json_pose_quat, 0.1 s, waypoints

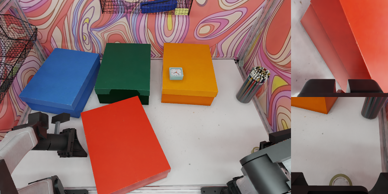R 140 -451 54, 74 15 -66, 22 -98 2, 41. L 149 233 56, 24 -66 -71, -20 -75 63, 0. Camera -110 3 768, 60 -1 -80, -2 -100 1
{"right": {"position": [0.140, -0.451, 0.054], "rotation": [0.035, -0.905, -0.105, -0.411], "gripper": 0.041}, "left": {"position": [0.149, 0.233, 0.056], "rotation": [0.350, 0.923, -0.049, 0.151], "gripper": 0.000}}

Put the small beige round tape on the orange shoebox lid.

{"right": {"position": [0.160, -0.457, 0.070], "rotation": [0.044, -0.907, -0.072, -0.412], "gripper": 0.030}, "left": {"rotation": [0.346, 0.925, -0.050, 0.149], "gripper": 0.001}}
